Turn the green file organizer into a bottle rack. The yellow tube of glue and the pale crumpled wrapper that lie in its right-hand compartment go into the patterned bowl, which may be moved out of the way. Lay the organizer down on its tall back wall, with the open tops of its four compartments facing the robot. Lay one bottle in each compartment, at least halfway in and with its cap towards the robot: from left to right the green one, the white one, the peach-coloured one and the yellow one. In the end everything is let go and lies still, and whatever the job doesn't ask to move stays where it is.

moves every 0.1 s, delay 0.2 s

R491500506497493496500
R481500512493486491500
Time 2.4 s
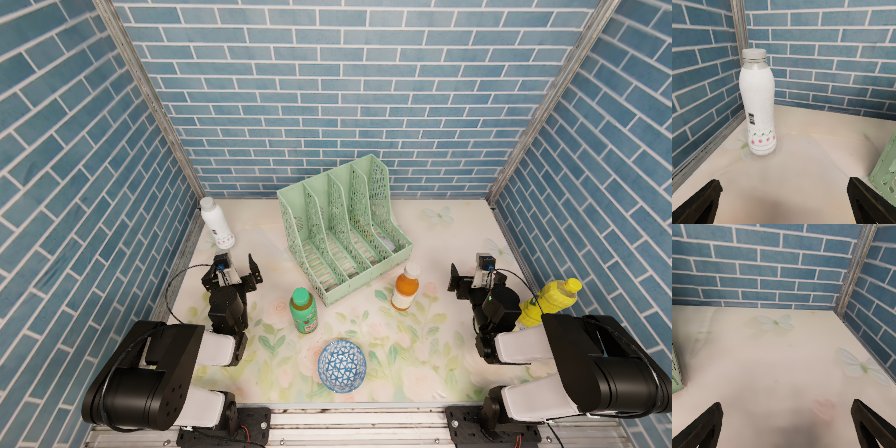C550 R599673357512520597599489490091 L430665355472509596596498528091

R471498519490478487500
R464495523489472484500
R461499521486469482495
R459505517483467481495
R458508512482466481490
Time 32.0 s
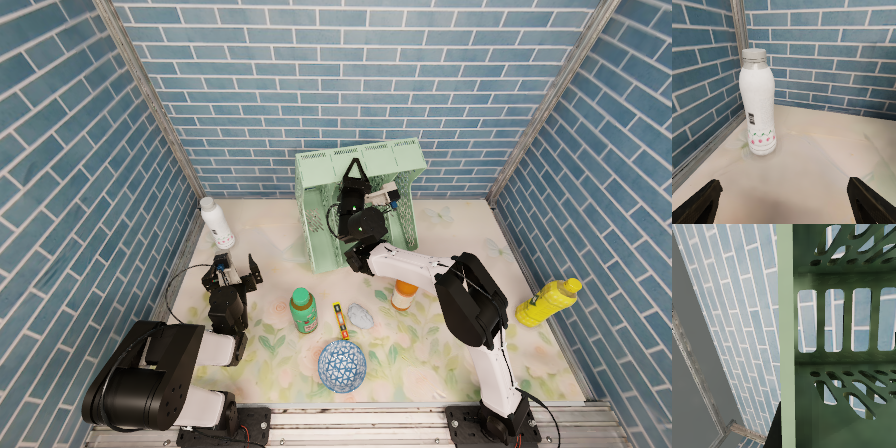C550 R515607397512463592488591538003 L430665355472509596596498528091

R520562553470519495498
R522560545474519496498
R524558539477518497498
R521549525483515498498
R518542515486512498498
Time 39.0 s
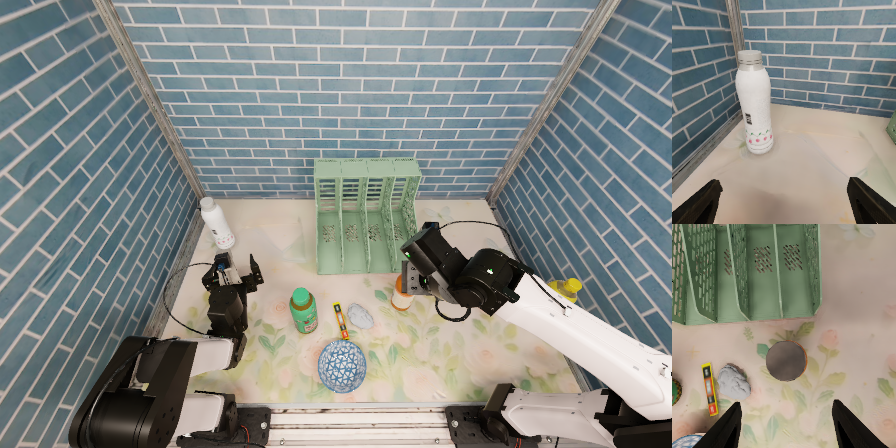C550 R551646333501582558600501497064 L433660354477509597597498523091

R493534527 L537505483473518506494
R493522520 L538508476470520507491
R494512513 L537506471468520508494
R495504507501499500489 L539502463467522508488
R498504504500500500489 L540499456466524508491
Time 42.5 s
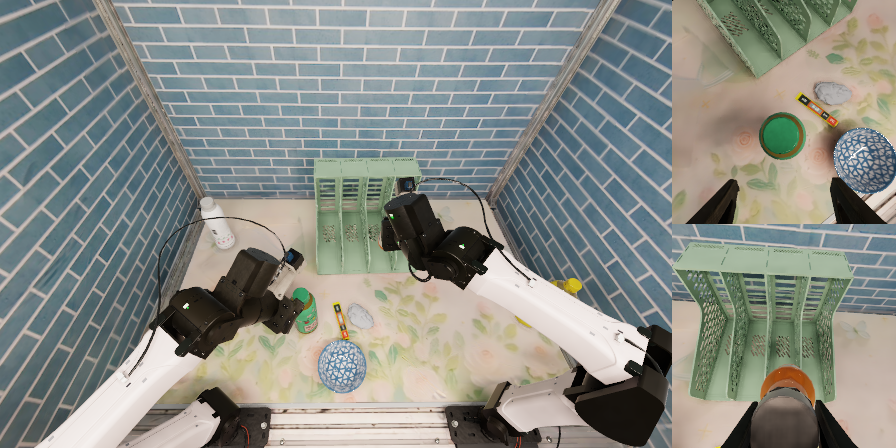C550 R538624357498553585600495505040 L476645317533581548582500443067

R498481503506501506490
R496491503503500504490
R496499501
R497503500
R497504500
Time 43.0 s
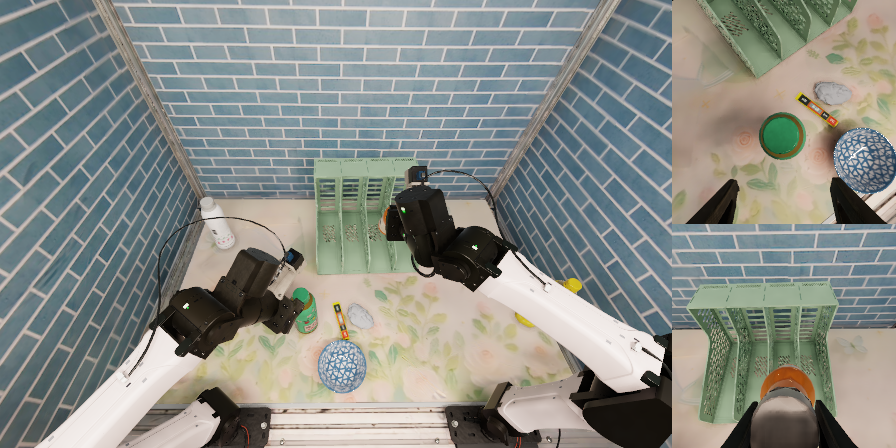C550 R539616359498544590600500502040 L476645317533581548582500443067

R497504500
R497504500
R497504500
R497504500
R497503500
R498503500
R498503500
R499503500
R499503500
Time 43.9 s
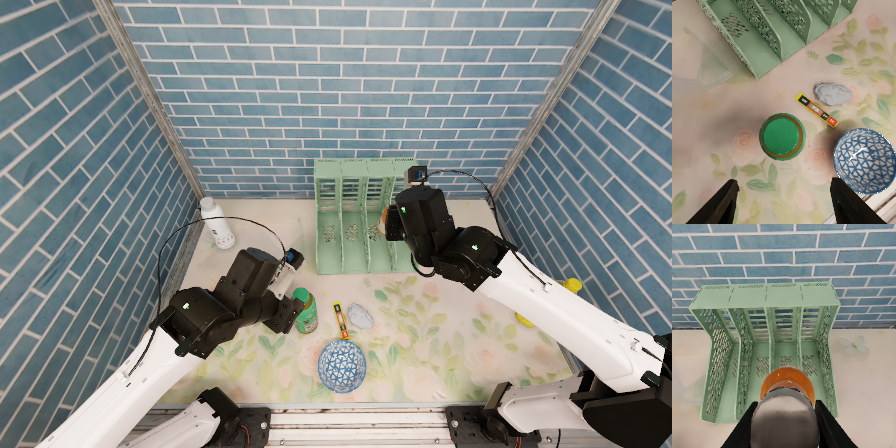C550 R538616359497544590600501503040 L476645318533581548582500443067

R500503500
R500503500
R500508507504499500490 L502509506
R499513514508499502490 L505518512
R500524517510499502490 L509530518
R501527516510499501490 L511541521
R499522515512498502490 L513540520
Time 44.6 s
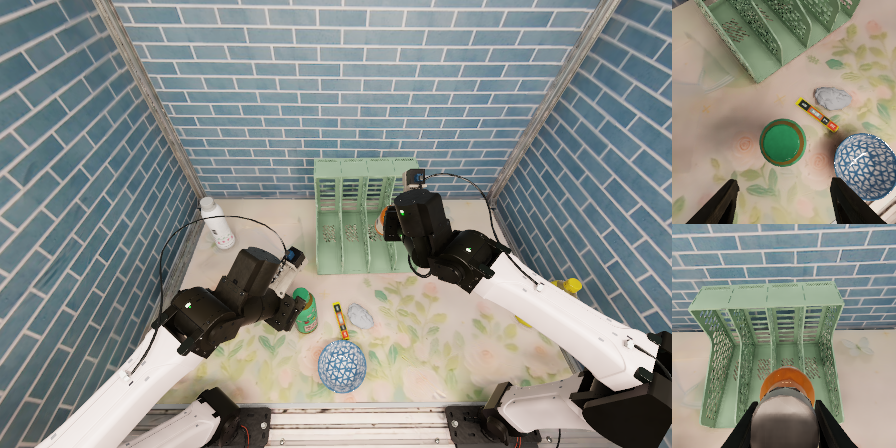C550 R538622362497542590600501503039 L477648320534580549583500444067

R497516517514498504490 L514534520
R496516522516498505490 L510520514501501500495
R495519527516498505490 L506511508501501500495
R494528534516499504490 L502506503501501500491
R492535537515498502490 L500506500500501501493
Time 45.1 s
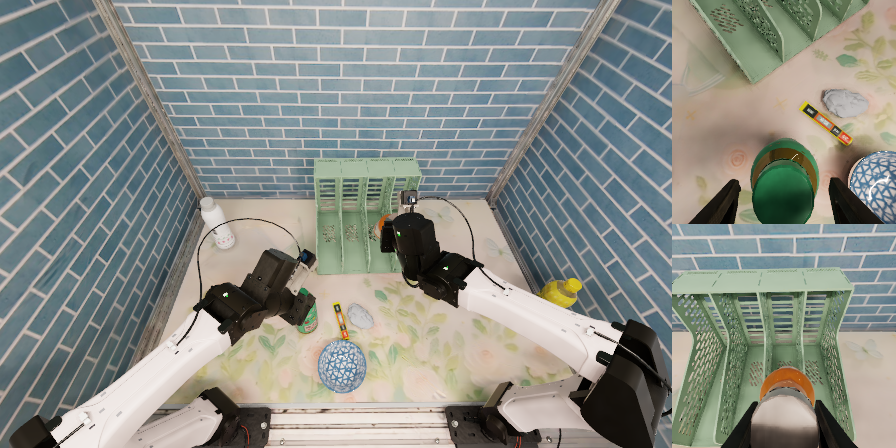C550 R539636368496534594600501503039 L481658326533581548583500444063

R493536535513498502490 L499507498499501501491
R494532531512498502490 L498508497498501502495
R495524523510498502490 L498508497498501501469
R496520516508498503490 L498506497498501501472
R497521500504498503504 L498504498499500501485
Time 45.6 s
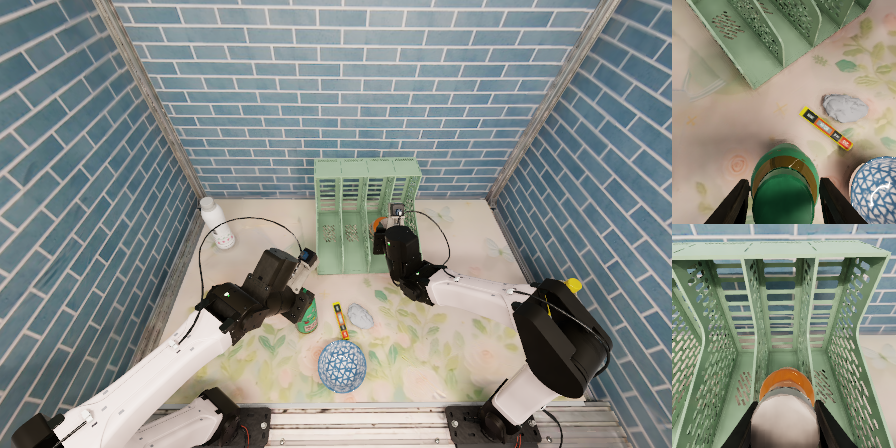C550 R538656381498527596600499502039 L481658327534580549582500443038

R498526487500498502500 L498503497499500501486
R499533475495498501506 L498503497499500501486
R501544467490499500500 L498503497
R499556461486498498500 L498489497
R498566457481496497500 L498475497
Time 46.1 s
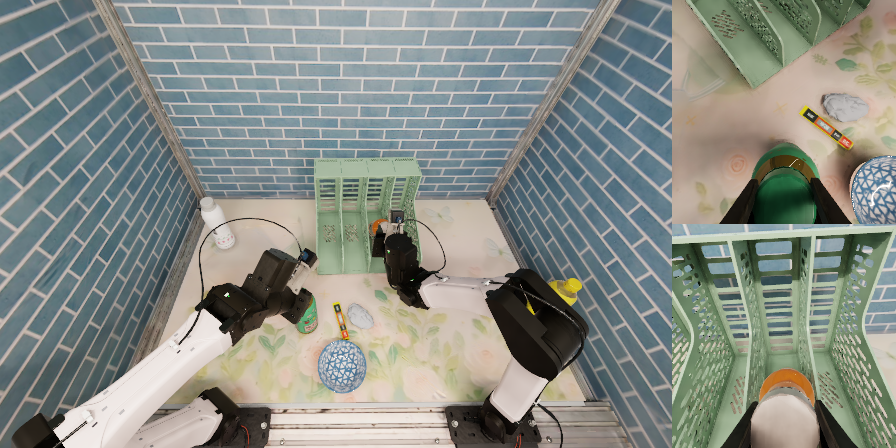C550 R539660380499522598600504500040 L481658327534580549582500443038

R499574459479495495500 L498457497
R498582461477494494500 L500440501
R498586464476493493500 L510423518511493494490
R498589466475493492500 L518413533520486491490
R499590468475492491500 L523417544526479489490
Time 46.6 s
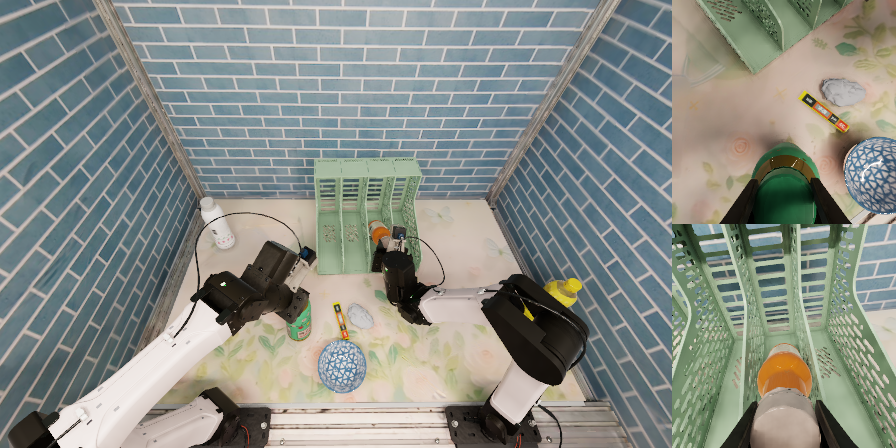C550 R539669372500527596600509497040 L480650324529586543582500443038

R502588469476493490500 L524422550528474488490
R503573472479493490500 L522426555529470487490
R503558475482494491500 L522423560532467485490
R503545477485494492500 L522423564535465483490
R503542478486494492500 L522423565537464482490
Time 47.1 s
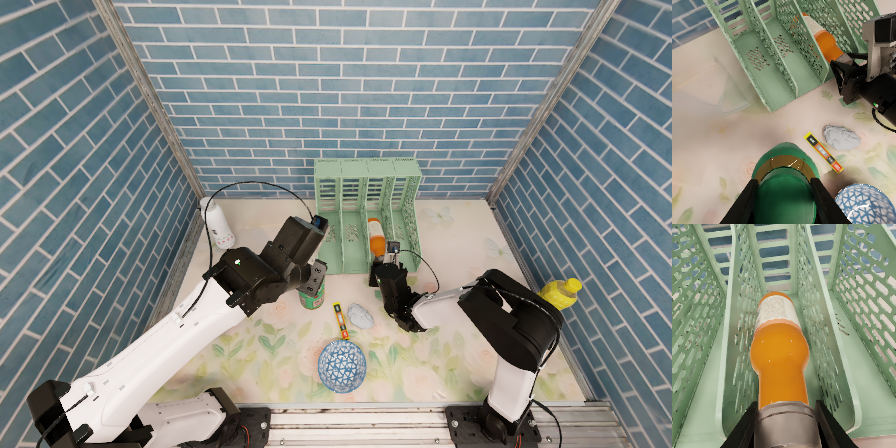C550 R538684369499538593600507498040 L489635337519576562592508462038

R503542478486494491519 L518436563535466483490
R504541478486494491519 L515448560533468484490
R505525473487495491512 L506452544528475485490
R507507469489497492500 L501449529524482486490
R518479466492501494500 L498442518521487486490
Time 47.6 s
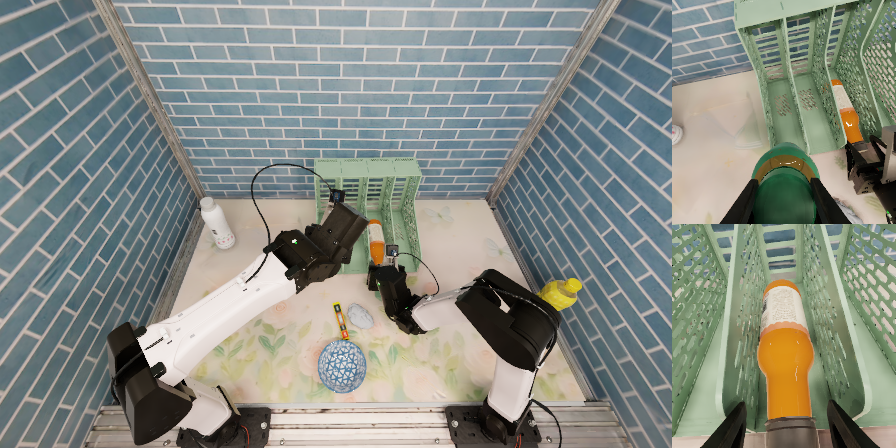C550 R537689365495543590600506503057 L498634355500561579599511492038

R528452467496505498500 L498440514521489486490
R551449471496512499500 L498442513520491487490
R570461472492517497500 L499444512519491488490
R585481472487521494500 L498448511517492489490
R595492473484524493500 L498456509515494491490
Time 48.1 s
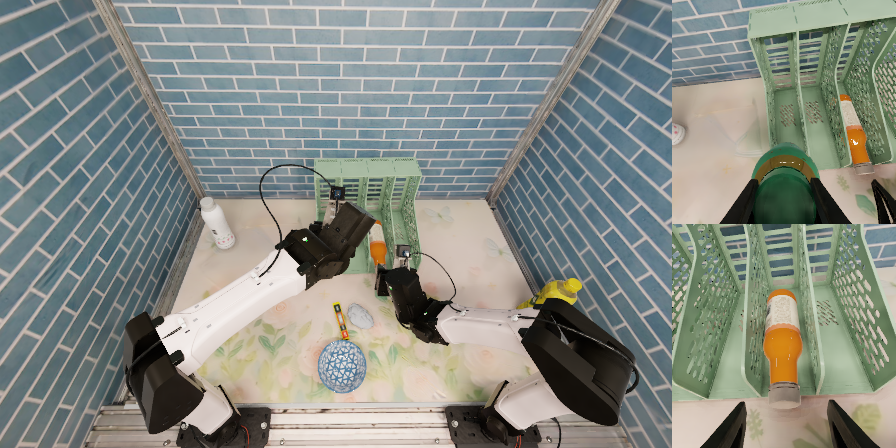C550 R544669355494543590599511501057 L498630357497556583600508498038

R595495470483524493500 L497470506511495494490
R593495467482524494500 L496485503506497497490
R589492465482523496506 L497493500503499499490
R585487464483523498506 L499497499
R580482462484522499505
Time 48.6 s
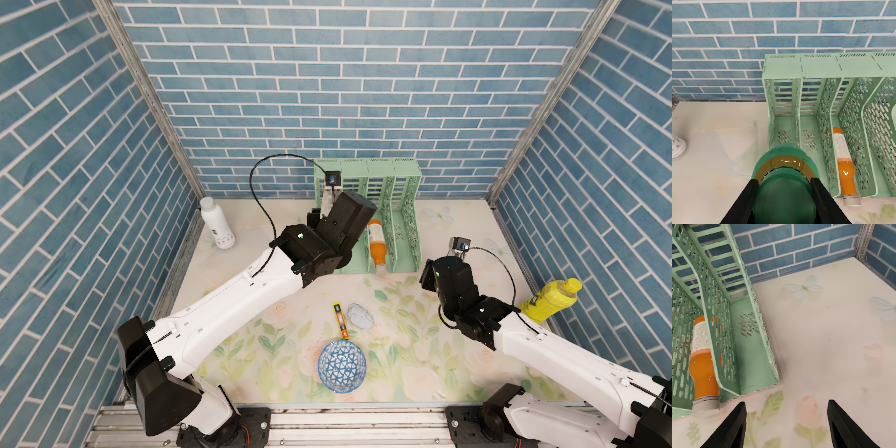C550 R578659348521553582595510469060 L498620360496545589600500505038

R577481459485522500500
R574482455484522500500 L501504500
R572482453484521501500 L501506500
R568481451484521501500 L501506500
R565479450485520502500 L501506500
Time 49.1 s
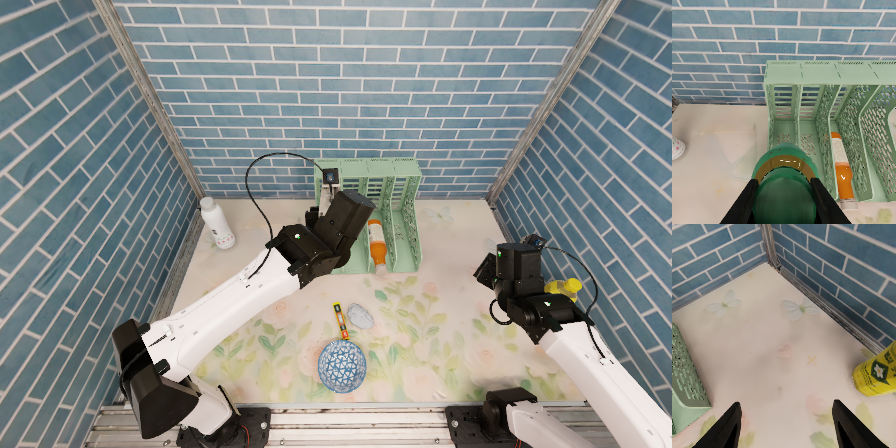C550 R611648338545561565578509438064 L497618359496544590600498505038

R552483454486516502500 L501506500
R541487460487513502500 L501505500
R519499472488505502500 L501504500
R505504482490501502500 L501503500
R498506487492498502500 L501502500
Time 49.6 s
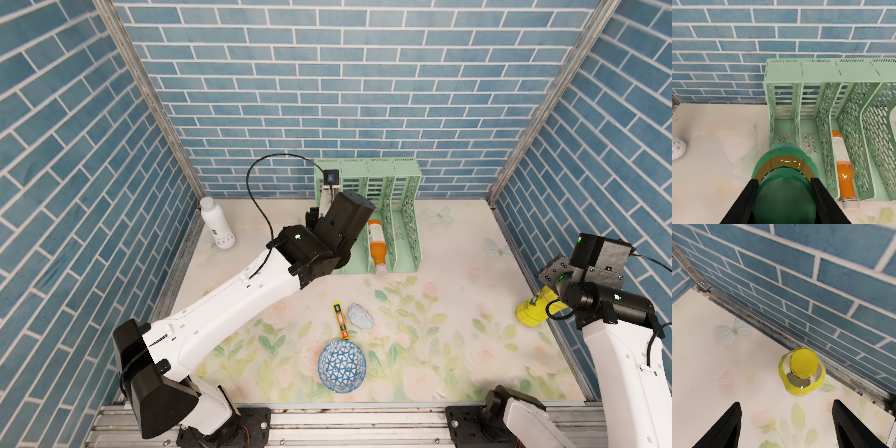C550 R634639325559566546558505418064 L497619359496544590600499505038

R498503489493499501500 L501502500
R499502489494499501500
R499501490495500500500
R499500491496500500500
R500500493
